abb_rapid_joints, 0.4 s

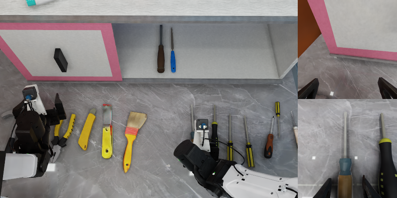R joints 51 81 23 -1 31 43, 234 -153 17, 66 0 -75, -1 -100 0, 50. L joints -1 90 15 58 -13 -2, 361 339 84, 92 22 -34, 20 -98 -8, 96. Camera -1 -9 879, 42 1 -91, 0 -100 -1
T_ROB_R: MoveAbsJ [50.8,80.8,22.8,-1.3,31.1,42.7], vmax, fine, tool0;
T_ROB_R: g_MoveTo 49.7;
T_ROB_L: MoveAbsJ [-1.1,90.1,14.6,57.8,-13.1,-1.6], vmax, fine, tool0;
T_ROB_L: g_MoveTo 95.6;

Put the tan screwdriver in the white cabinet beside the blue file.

T_ROB_R: MoveAbsJ [50.8,80.8,22.8,-1.0,31.2,42.7], vmax, fine, tool0;
T_ROB_R: g_MoveTo 10.1;
